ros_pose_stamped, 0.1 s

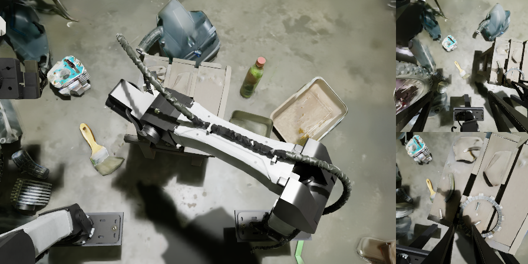R 253 55 388, 38 8 -92, 19 -98 0, 32. L 270 309 557, 48 1 -88, 1 -100 0, 93. Camera 4 1 1020, 33 -7 -94, -2 -100 7
right_pose: {position: {x: 0.2527, y: 0.0551, z: 0.3879}, orientation: {x: -0.976, y: -0.093, z: -0.197, w: 0.021}}
right_gripper: {position: 0.0324}
left_pose: {position: {x: 0.2696, y: 0.3094, z: 0.5569}, orientation: {x: -0.969, y: -0.006, z: -0.246, w: 0.003}}
left_gripper: {position: 0.0932}

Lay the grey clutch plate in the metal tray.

right_pose: {position: {x: 0.2562, y: 0.0613, z: 0.3878}, orientation: {x: -0.974, y: -0.087, z: -0.209, w: 0.012}}
